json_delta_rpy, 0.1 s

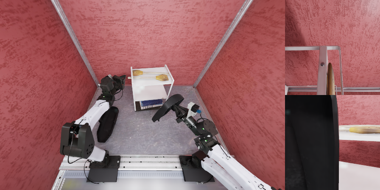R 261 -146 321, 78 59 20, 61 -79 -7, 4. L 495 190 355, 91 -41 0, 0 -1 100, 0. Camera -52 59 797, 64 -1 -77, 0 -100 1

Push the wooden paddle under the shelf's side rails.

{"right": {"grip": 0.00}, "left": {"position": {"x": -0.6, "y": -6.1, "z": 0.0}, "rotation": {"roll": -0.3, "pitch": 0.2, "yaw": 0.6}}}
